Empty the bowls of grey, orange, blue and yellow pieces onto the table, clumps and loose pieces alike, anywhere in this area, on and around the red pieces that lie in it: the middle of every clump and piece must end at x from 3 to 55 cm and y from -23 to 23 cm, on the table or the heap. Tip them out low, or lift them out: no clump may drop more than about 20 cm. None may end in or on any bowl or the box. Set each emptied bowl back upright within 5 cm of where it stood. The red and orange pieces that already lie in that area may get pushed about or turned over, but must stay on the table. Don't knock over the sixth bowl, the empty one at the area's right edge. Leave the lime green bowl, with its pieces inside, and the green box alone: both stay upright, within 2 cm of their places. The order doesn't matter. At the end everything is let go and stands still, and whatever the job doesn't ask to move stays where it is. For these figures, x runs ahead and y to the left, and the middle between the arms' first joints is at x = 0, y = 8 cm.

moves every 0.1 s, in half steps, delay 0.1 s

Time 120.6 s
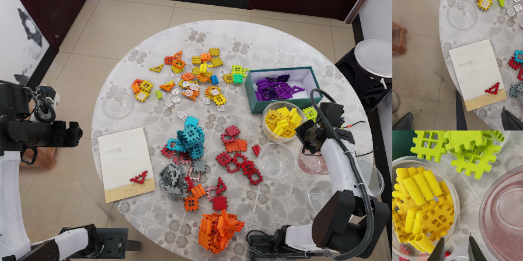C564 R601701344514589544557529423023 L410656323503589545600498498092

R506494501501502492500
R504494501
R502494500
R502496500
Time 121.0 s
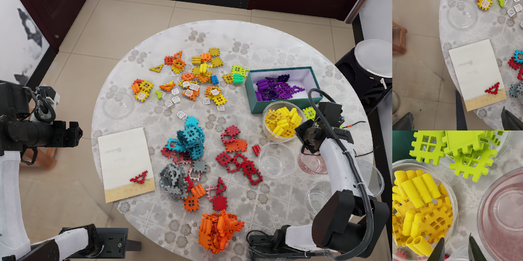C564 R601701344518588543557526422023 L410656323503589545600498498092

R500496500
R498496500
hold
hold
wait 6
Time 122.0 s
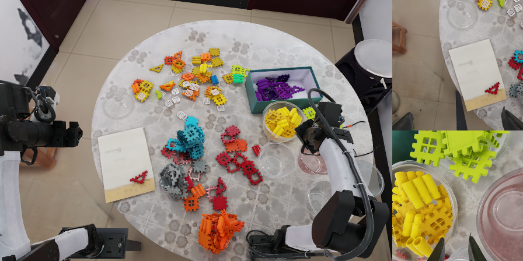C564 R602700344519588544557526422023 L410656323503589545600498498092

hold
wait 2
R501506504
R501510506
R501516508
